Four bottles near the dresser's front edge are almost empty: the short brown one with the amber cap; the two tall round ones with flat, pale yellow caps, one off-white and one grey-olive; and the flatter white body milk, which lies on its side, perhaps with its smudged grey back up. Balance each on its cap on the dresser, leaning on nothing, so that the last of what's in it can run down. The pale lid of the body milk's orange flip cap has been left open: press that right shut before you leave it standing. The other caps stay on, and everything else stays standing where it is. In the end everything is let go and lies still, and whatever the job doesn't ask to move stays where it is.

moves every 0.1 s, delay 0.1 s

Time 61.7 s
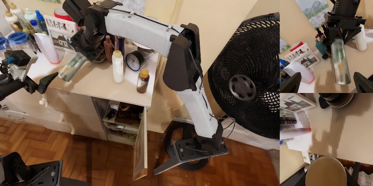C555 R448600364452583529577556468046 L428592340546519587575544450091

R495452492498501514490 L506509500498502500500
R497453495501500513490 L506509500497502499500
R498453496502500512490 L505509500497502499500
R499454497503500511490 L503506500
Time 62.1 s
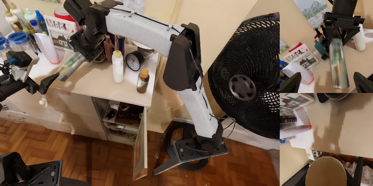C555 R447600363449582525574557464046 L428593340547519586574544449091

R500454497503500510490 L502504500
R500458498503500509490 L502502500
R500467498503500507490
R500481499502500505490
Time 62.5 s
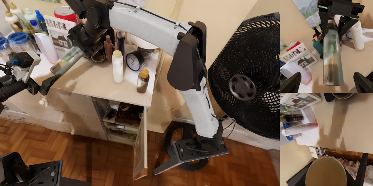C555 R447592363444578526570562464046 L429595340548521585574543448091

R499494500
R500505500
R501510500
R501510500
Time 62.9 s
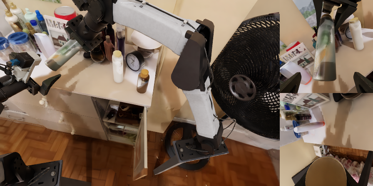C555 R447586363440575528567566466046 L429595340548521585574543448091

R501510500
R501510500
R501509500
R501509500
R500509499
R500508500
R500507500
R500505500
R500505500
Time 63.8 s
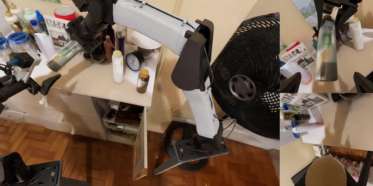C555 R447587362441576527567565465046 L429595340548521585574543448091

R499504500
R499502501
R499502501
R499502500
R499502501
R499502500
R499502500
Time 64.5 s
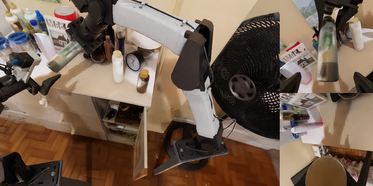C555 R447588362441576527568565465046 L429595340548521585574543448091

hold
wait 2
L504503508
L508505515
L512510525
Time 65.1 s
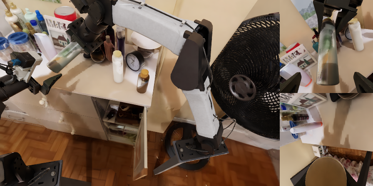C555 R447588362441576527568565465046 L431595341550520584572544447091

L512508532498497500500
L507503529499496500500
L501492526502495500500
L496486519503495500500
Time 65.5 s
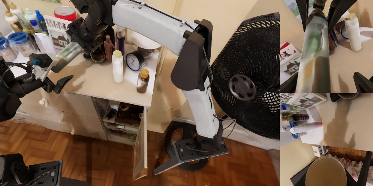C555 R447588362441576527568565465046 L437602347552524582571542443091

L495486515503495500500
L494486512503496500500
L495486511503496500500
L495486510503497500500
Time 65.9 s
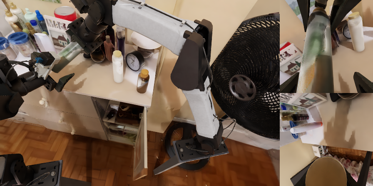C555 R447588362441576527568565465046 L437602349551524583572542444091

L495485510503497500500
L496489507502498500500
L497495504
L498499501
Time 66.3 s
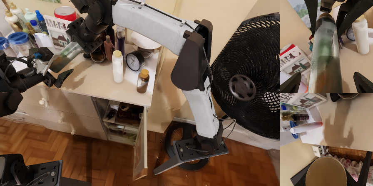C555 R447588363441576527568565465046 L436599351549521584573544447091

hold
hold
hold
hold
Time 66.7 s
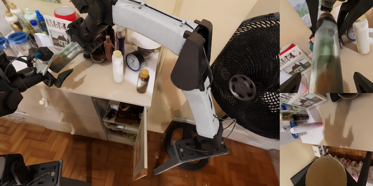C555 R447588363441576527568565465046 L436599351549522585573543447091

L500499500501500500460
L501499500501500500460
L501499500501500500460
L500499500501500500460
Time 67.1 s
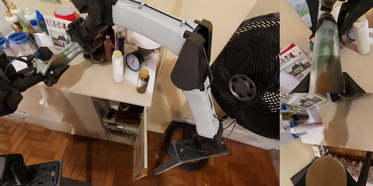C555 R447588362441576527568565465046 L436599351548522585573543447049

L501500499500501500460
L501500499500501500460
L502500499500501500460
hold
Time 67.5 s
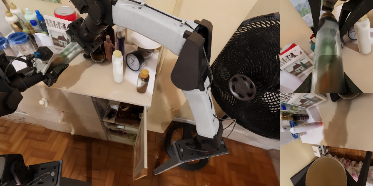C555 R447588362441576527568565465046 L435598351548522585573543448046

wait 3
R500499500500500500540
R500500500500500500540
R500500500500500500537
R501500500500500499509
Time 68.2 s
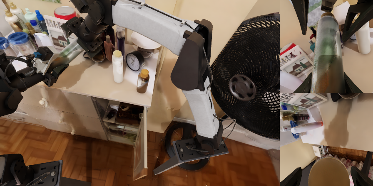C555 R447588363441576527567565465086 L436599351548522585573543447046

hold
hold
hold
hold
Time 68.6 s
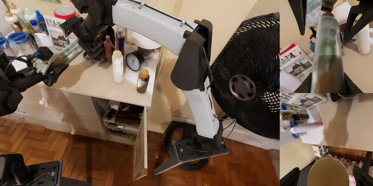C555 R447588362441576527568565465091 L436599351548522585573543447046

R502495499
R505492498
R514483494
R521471490501501500500
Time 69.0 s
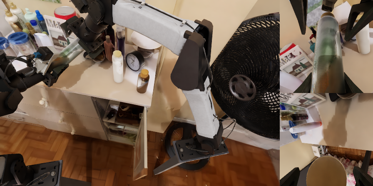C555 R448588362442577526568564464091 L436599351548522585573543447046

R532460479506502495500 L501499501499499503490
R541453472510503491500 L502499502497497507490
R549466468515504484500 L503492505495496518490
R552484465518504479500 L501479511496494527490
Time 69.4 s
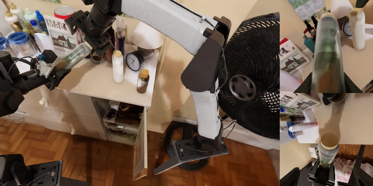C555 R458579356449581529572559464091 L437605349548533581572538442046

R559507469520505473500 L500469517499497537490
R565519475521506471500 L497469519499499542490
R569524480522506470500 L495474519499502546490
R571523482523504471500 L494480519497504547490
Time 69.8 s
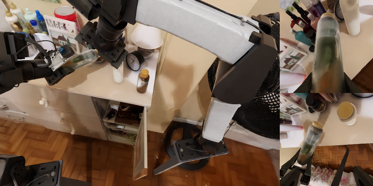C555 R474582342471586542585543471091 L441602350535560572554549432046

R571521483525502473500 L493488518495507547490
R570520484526500474500 L492490518494509547490
R567519485527498476500 L492489517494512546490
R564519486528496478500 L493489517494514545490
